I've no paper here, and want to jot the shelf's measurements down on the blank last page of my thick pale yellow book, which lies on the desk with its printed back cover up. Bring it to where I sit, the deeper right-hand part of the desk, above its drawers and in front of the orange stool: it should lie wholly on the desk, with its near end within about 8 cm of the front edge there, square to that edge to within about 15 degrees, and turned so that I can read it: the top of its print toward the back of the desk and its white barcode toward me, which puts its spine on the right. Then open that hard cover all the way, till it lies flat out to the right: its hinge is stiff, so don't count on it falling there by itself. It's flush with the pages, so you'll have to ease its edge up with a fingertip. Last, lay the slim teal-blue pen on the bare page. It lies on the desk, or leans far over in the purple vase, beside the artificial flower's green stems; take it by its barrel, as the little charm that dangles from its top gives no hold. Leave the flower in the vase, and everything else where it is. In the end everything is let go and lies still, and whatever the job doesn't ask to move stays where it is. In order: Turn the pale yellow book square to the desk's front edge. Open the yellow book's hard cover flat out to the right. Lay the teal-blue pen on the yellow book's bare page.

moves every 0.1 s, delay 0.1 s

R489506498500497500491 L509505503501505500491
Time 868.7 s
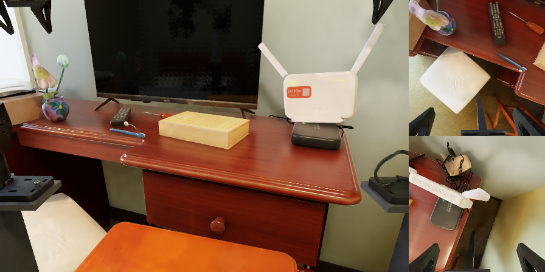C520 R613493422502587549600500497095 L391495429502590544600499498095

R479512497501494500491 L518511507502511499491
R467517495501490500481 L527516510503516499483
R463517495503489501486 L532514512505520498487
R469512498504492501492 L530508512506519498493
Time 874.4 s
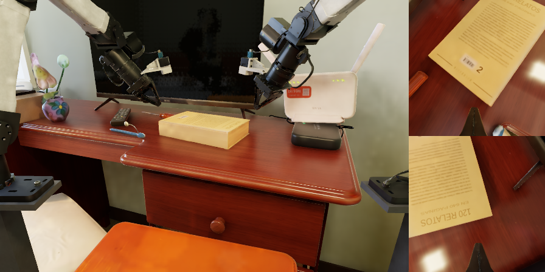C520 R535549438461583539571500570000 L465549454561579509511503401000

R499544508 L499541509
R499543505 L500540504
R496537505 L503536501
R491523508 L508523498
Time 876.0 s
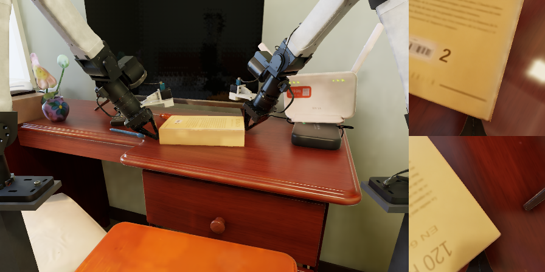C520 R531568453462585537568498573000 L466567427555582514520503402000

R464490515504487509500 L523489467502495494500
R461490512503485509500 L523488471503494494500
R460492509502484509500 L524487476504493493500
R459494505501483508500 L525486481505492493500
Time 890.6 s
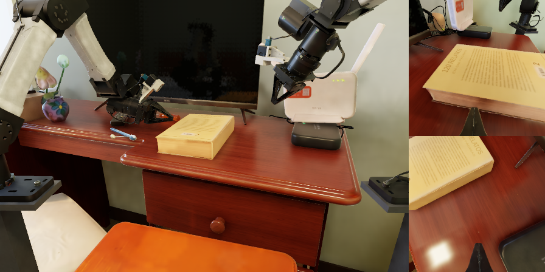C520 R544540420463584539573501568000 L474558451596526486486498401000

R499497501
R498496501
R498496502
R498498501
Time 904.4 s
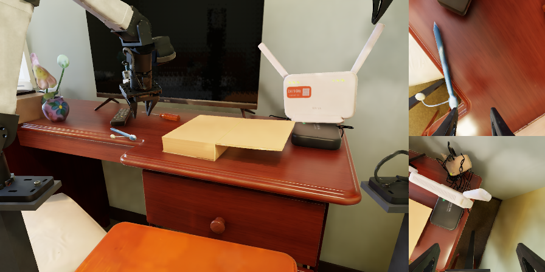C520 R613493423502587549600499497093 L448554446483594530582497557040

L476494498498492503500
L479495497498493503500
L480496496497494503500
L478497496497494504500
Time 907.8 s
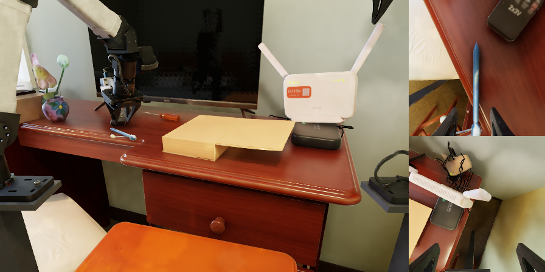C520 R613493423502587549600499497093 L434559447475594524571501571040

L501523503
L501523502
L500522501
L499522500497500501500
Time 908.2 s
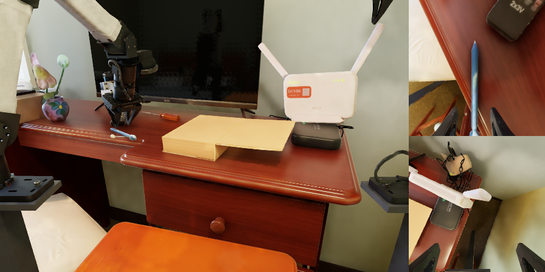C520 R613493423502587549600499497093 L435563448476594525571499571040

L499522500497500501500
L499523499497500501500
L499521498497500501500
L499518498497500501500
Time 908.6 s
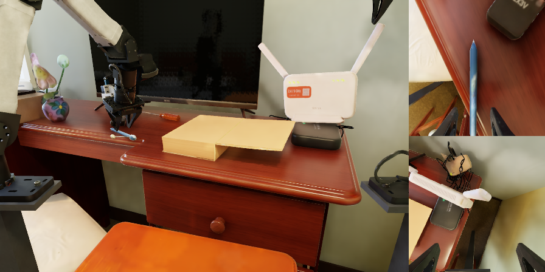C520 R613493423502587549600499497093 L434565448476594525571499571040

L500515498497500501500
L499515498497500501500
L499513498497500501500
L499507498
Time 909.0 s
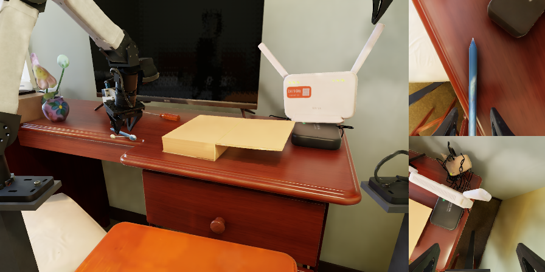C520 R613493423502587549600499497093 L434568448475594524571501571040

L500502499
hold
hold
L501500499500500500460
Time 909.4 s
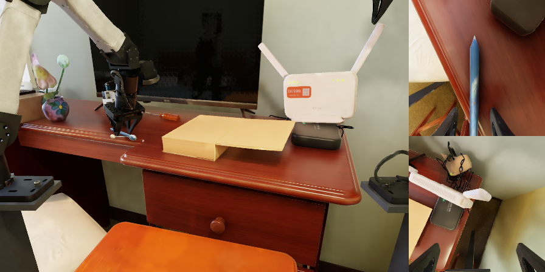C520 R613493423502587549600499497093 L434569448475594523571501571040

L501500500500500500460
L501500499500500500482
L501500499500500500489
L501500499500500500489
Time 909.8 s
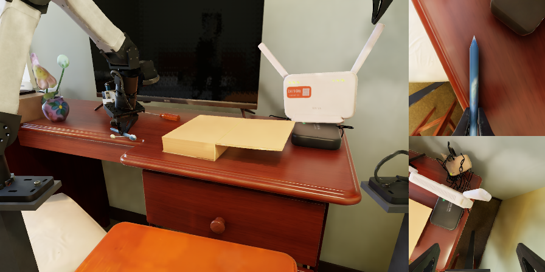C520 R613493423502587549600499497093 L434569448475594523571502571011

L501500500500500500489
L501490500
L501480500
L501465500
L501451502
L503445504503500498490
L502445502503500498490
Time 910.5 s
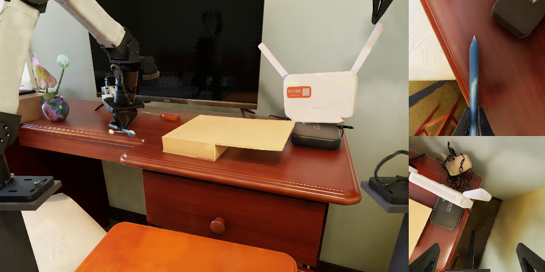C520 R613493423502587549600499497093 L434563447474594521571504571011

L500461499
L499476497
L499485498
L501486500
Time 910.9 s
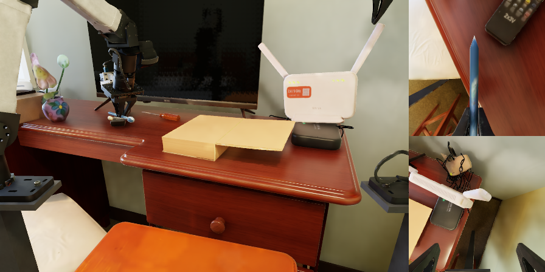C520 R613493423502587549600499497093 L434555447474594521571504571011

L502486502
L502486503
L503486504503500498490
L502489503
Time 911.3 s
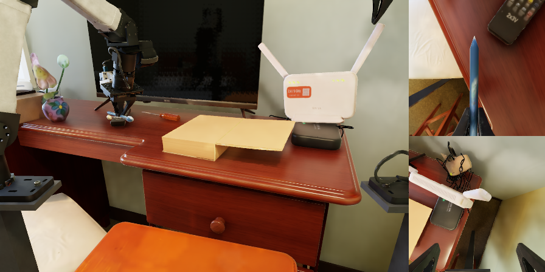C520 R613493423502587549600499497093 L434553447474594522571503571011

L502493502
hold
hold
hold
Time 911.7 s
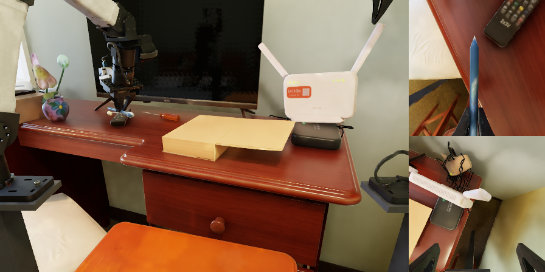C520 R613493423502587549600499497093 L434551448475594523571501571011

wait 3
L515499497500504500490
L529496494500508500490
L529496494500507500490
L533498492499509501490
L533501490497509502490
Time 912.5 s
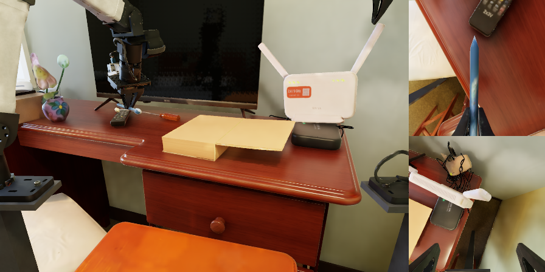C520 R613493423502587549600499497093 L444547447479594528577498564011

L537502489497510503490
L529505490497508503490
L530506489497508503490
L530506489497509503490
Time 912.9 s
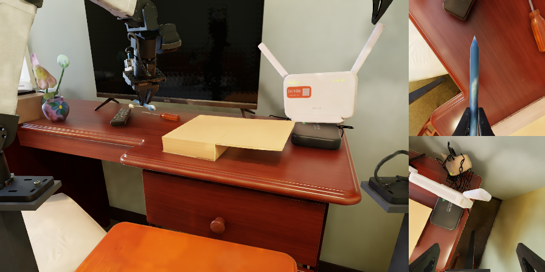C520 R613493423502587549600499497093 L455545444482594530583498556011

L537505490497510503490
L529507491497509503490
L531509489497511504490
L531511489497512504490
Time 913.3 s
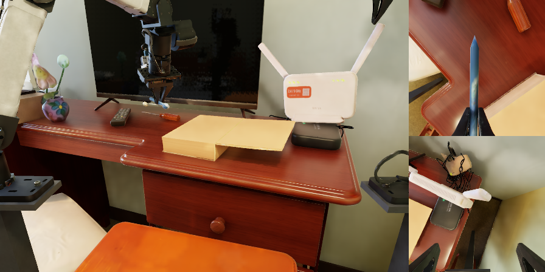C520 R613493423502587549600499497093 L467543441486594532589497546011

L538511489497515504490
L529512491497513504490
L530514490497515504490
L531516490497516504490
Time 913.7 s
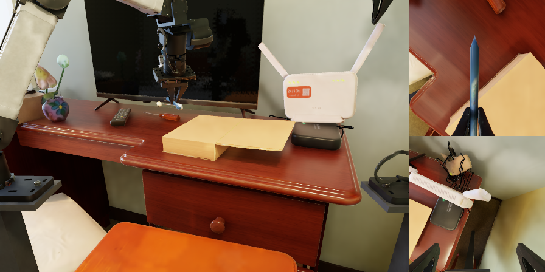C520 R613493423502587549600499497093 L479543439490594534594498534011

L534517492498517504490
L538521491498520504490
L538522490498521504490
L534522492498519503490
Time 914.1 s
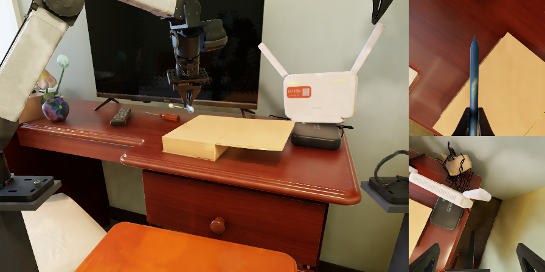C520 R613493423502587549600499497093 L490546436494594534599500517011

L527524494498516503490
L522524496499513502490
L519524498499511502490
L518523498500509501490
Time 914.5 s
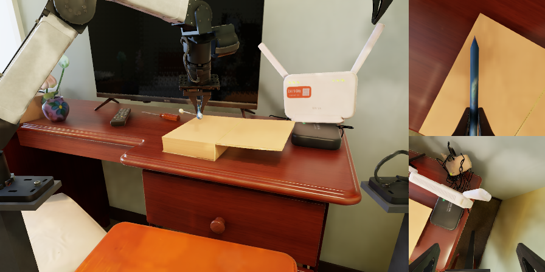C520 R613493423502587549600499497093 L496549434497594534600501505011

L515520499500507501490
L510520500500505501490
L507521501500503501490
L505523501
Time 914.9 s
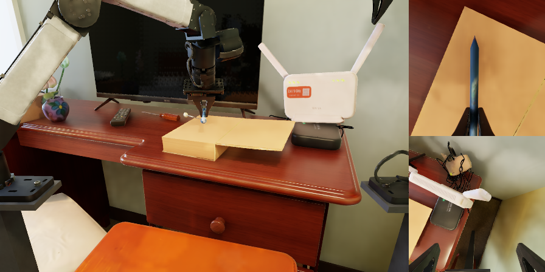C520 R613493423502587549600499497093 L499551434499594534600501499011

L503526500
L501529499498502503490
L500529498498502503490
L499526498498502503490
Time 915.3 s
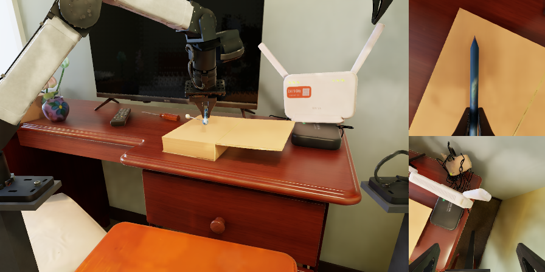C520 R613493423502587549600499497093 L500553434501594535600500499011

L499523498498501503490
L499520498499501503490
L499519499499501503490
L499519499499501503490
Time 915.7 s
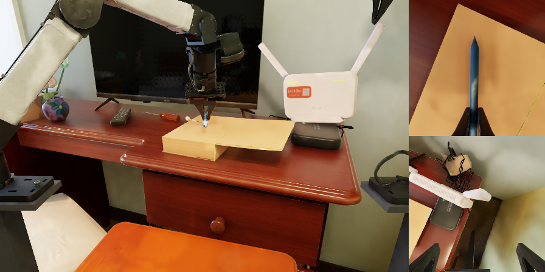C520 R613493423502587549600499497093 L500554434501594535600500498011

L499518498499501503490
L499512498
L500504499
hold
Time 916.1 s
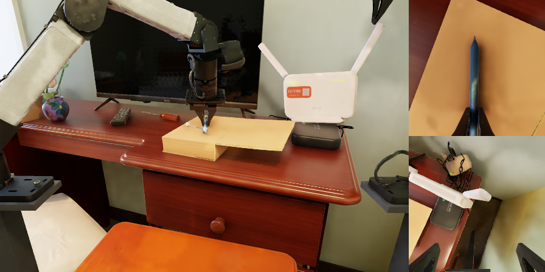C520 R613493423502587549600499497093 L500558434499594534600502498011

hold
L500501500500500500516
L500501500500500500516
L500501500500500500514
hold
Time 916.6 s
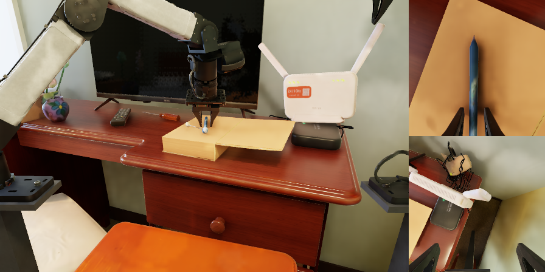C520 R613493423502587549600499497093 L500558434499594534600502498026

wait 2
L499487497
L499475494
L495460488500501500506
L493446485501502499506
L479438480502504497522
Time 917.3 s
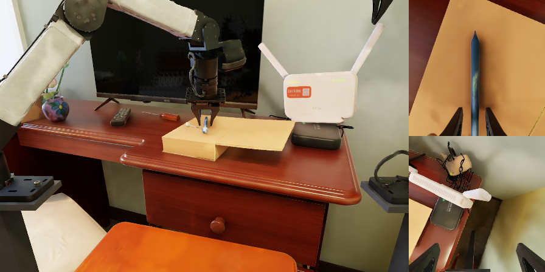C520 R613493423502587549600499497093 L499557432497595532600504496030

L467431478503507496519
L457432475504509495529
L456438475504510495520
L459449476503510496526
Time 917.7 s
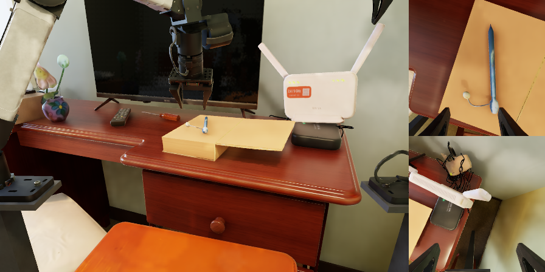C520 R613493423502587549600499497093 L489541424500594534599503490064

L463456478502510497516
L476469485501507497508
L486479491500505498500
L494487496500503498500
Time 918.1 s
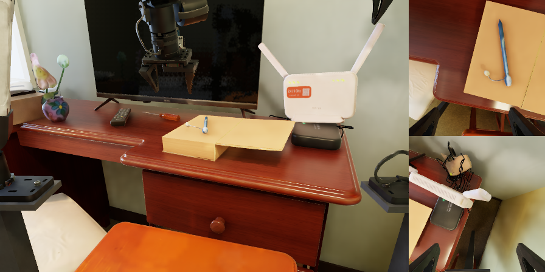C520 R613493423502587549600499497093 L480531418505593536598502481084

L496491497
L496491497
L497490498
L497490498
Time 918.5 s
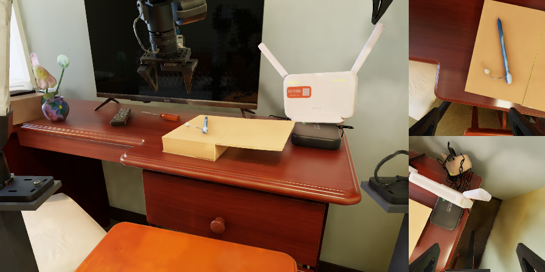C520 R613493423502587549600499497093 L479530418505593535598502479084

L498490499
L499493499
L499498500
hold
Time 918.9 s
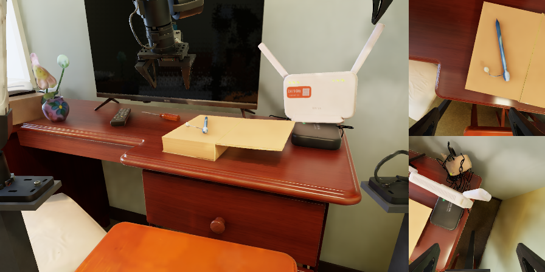C520 R613493423502587549600499497093 L479528417507593536598500478084

hold
hold
hold
hold
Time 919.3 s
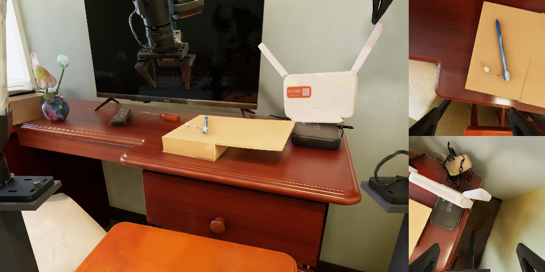C520 R613493423502587549600499497093 L479528417507593535598500478084

hold
hold
hold
hold
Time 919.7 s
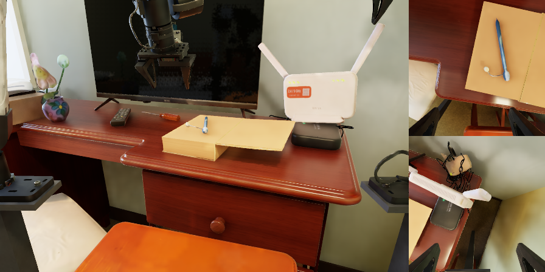C520 R613493423502587549600499497093 L479528417507593535598500478084

hold
hold
hold
hold
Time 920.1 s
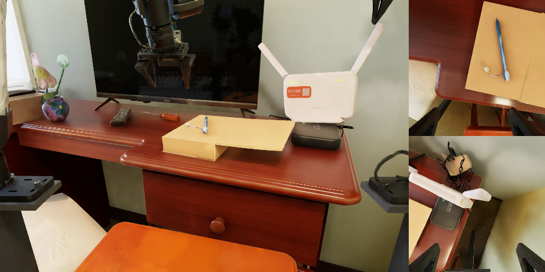C520 R613493423502587549600499497093 L479528417507593535598501478084

done
